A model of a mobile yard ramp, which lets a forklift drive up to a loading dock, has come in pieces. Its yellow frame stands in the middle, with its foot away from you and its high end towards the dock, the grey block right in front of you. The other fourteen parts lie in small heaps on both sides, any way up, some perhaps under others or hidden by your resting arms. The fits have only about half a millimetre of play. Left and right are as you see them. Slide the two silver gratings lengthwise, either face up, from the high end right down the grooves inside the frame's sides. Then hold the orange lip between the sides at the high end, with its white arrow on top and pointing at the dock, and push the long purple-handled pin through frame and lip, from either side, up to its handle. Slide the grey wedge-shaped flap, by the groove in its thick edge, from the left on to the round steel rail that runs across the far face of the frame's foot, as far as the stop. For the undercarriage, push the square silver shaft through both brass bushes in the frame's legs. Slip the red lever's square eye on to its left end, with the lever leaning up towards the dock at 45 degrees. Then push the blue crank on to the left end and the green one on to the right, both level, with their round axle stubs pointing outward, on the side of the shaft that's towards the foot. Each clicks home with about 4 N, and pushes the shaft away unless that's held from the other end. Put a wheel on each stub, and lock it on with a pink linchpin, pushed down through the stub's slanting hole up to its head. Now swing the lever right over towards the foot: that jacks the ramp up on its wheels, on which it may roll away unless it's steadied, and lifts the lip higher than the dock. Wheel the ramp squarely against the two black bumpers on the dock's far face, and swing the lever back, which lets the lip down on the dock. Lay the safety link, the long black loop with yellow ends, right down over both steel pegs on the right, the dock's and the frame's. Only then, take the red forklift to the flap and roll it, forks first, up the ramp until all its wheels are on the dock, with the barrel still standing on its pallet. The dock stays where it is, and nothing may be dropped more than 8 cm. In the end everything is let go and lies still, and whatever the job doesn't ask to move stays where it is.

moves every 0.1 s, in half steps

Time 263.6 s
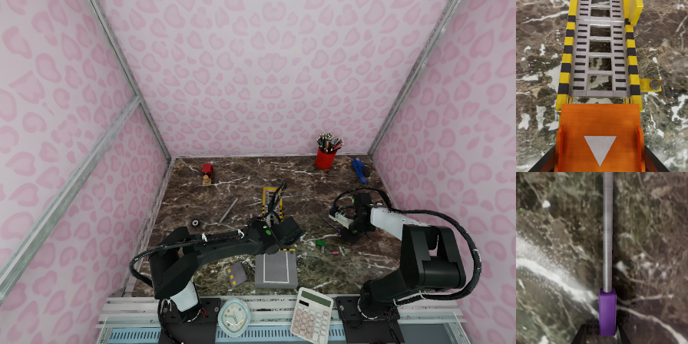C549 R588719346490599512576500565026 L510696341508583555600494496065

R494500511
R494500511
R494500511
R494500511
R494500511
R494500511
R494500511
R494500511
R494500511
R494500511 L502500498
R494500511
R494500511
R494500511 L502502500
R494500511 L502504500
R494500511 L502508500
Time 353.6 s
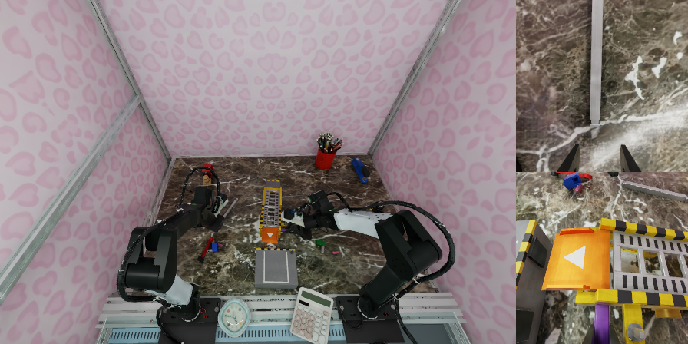C549 R525706348424565504507502600012 L453712360520592535588498453033

L504488530552504476500
L506484536556504476500
L509480539545506482500
L511472543534506488500
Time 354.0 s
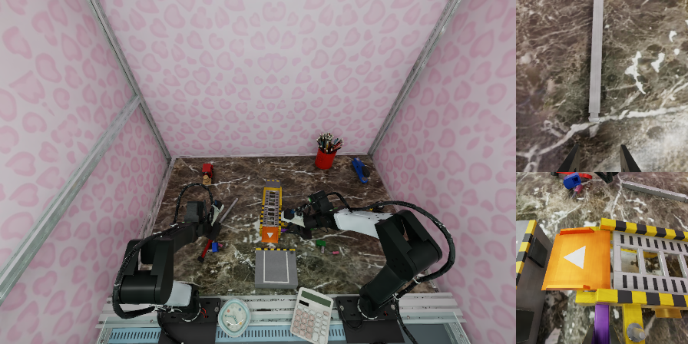C549 R525706348424565504507502600012 L452715359529583549588497453033

L515474550527506494500
L515490542520504496500
L514504534514504497500
L512516526508502498500
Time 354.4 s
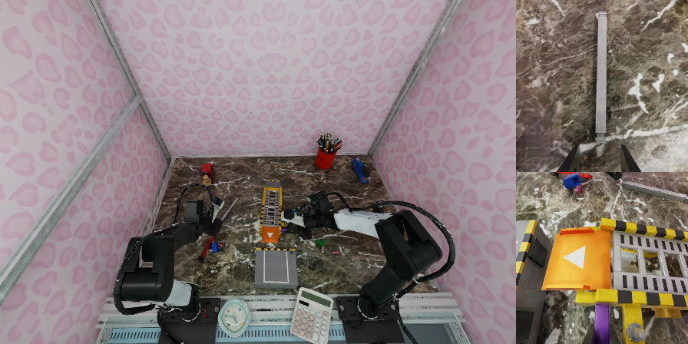C549 R525706348424565504507502600012 L453714363530578554588499452033

L511516522508502498500
L511514522508502498500
L511510522508502498500
L512508520508502498500
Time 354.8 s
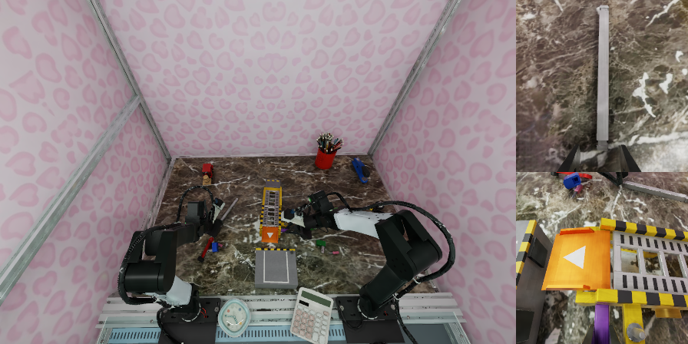C549 R525706348424565504507502600012 L453716364531578554588499452033

L512506518506502499500
L512504516506502499500
L509502514
L509502514
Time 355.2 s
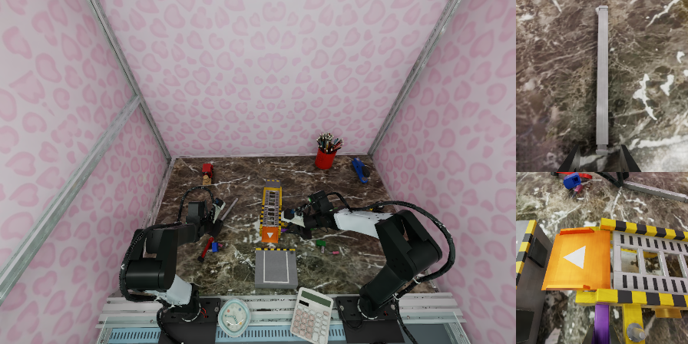C549 R525706348424565504507502600012 L453717365531578555588499452033

L509500514
L509502512
L506500511
L504498509
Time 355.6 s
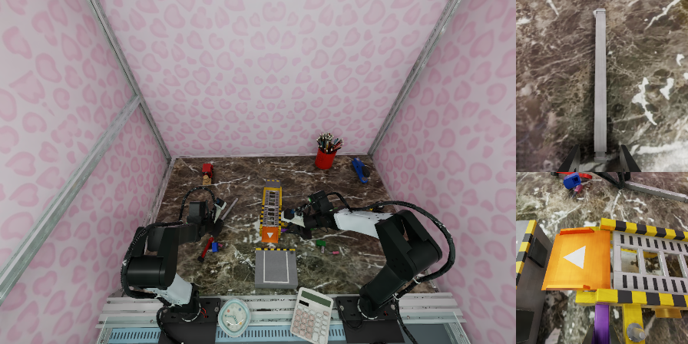C549 R525706348424565504507502600012 L454717366531577555587500451033

L502496508502498500467
L501498504502498500467
L500498502500498500487
L498498502500498500491
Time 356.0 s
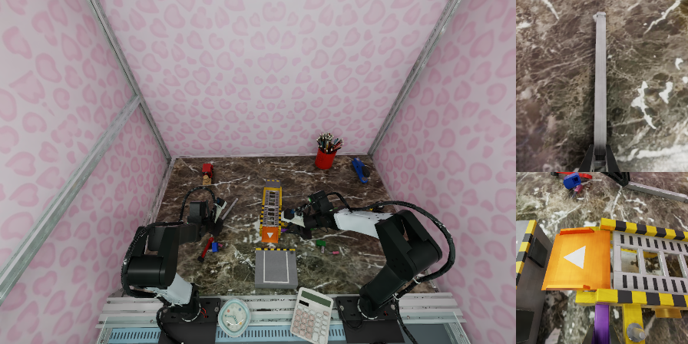C549 R525706348424565504507502600012 L455717366532577556587500451009

L498500502500500500491
L498500502500500500491
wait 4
L498492500
L498486500
L498476500
L500468500
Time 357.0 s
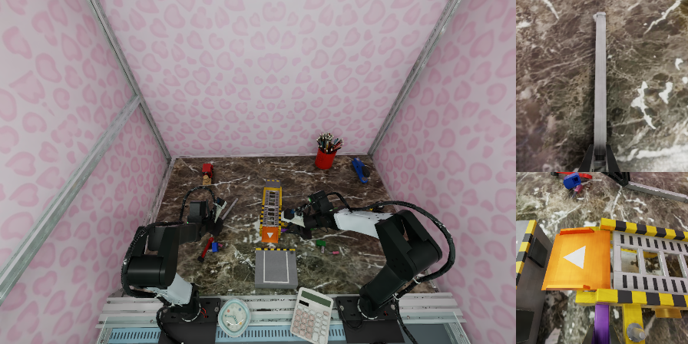C549 R525706348424565504507502600012 L455717366532577555587499451010

L500458500
L500452502
L500462502
L500474500
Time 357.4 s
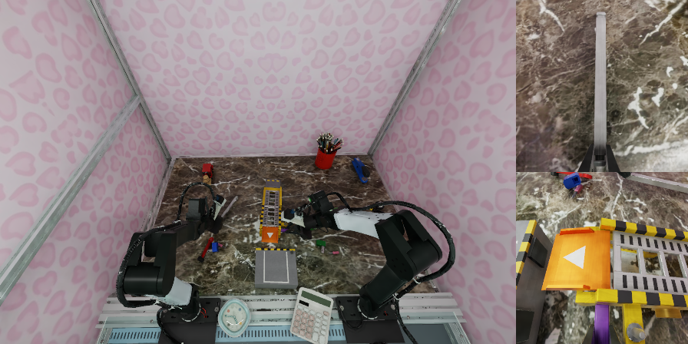C549 R525706348424565504507502600012 L455713366532577556587499451010

L500484498
L500486500
L500482502
L501482504
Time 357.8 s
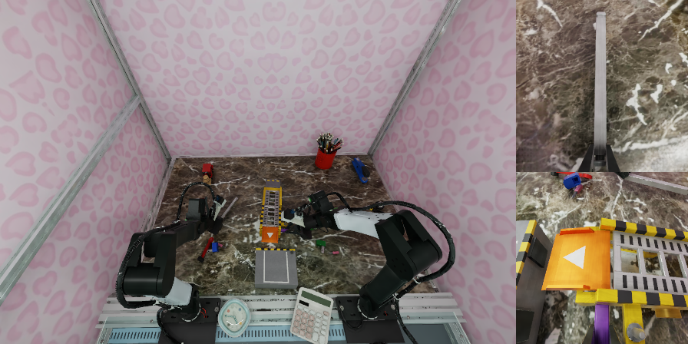C549 R525706348424565504507502600012 L455713366532578555587499451010

L499482504
L499486506
L500494502
hold
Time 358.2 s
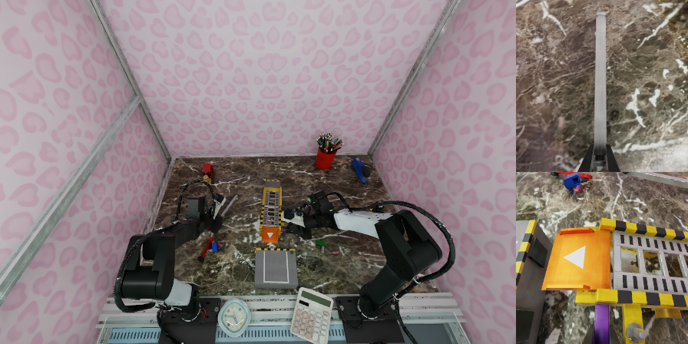C549 R525706348424565504507502600012 L455711366532577556587500451010

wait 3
L500500500500506500491
L498500502500512500491
L503500503500524500491
L504500507500534500491
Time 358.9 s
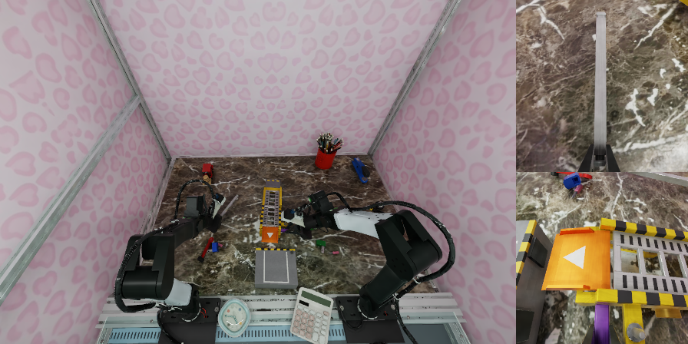C549 R525706348424565504507502600012 L454709367535576555584501446010

L507506505498544500491
L512514499496552501491
L515516495496556501491
L518516490494558499491
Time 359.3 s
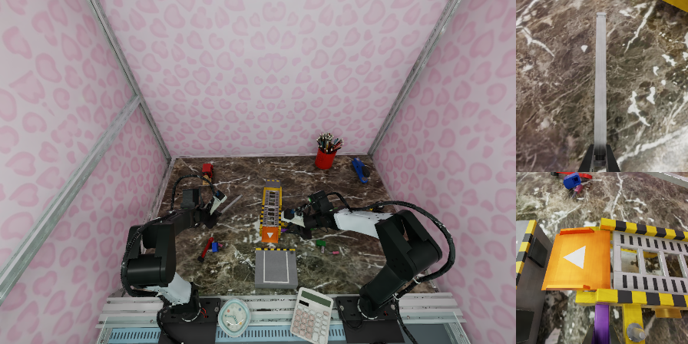C549 R525706348424565504507502600012 L454709371544576547571503429010

L517514486493560497491
L517514484493560497491
L516516480491560498491
L520518477491560496491
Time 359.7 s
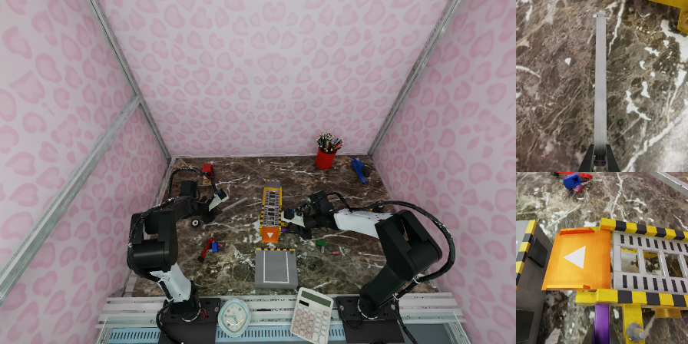C549 R525706348424565504507502600012 L455708373554577535549505413010

L519518473489558494491
L518518471489558494491
L518516469487558495491
L519514467486558493491
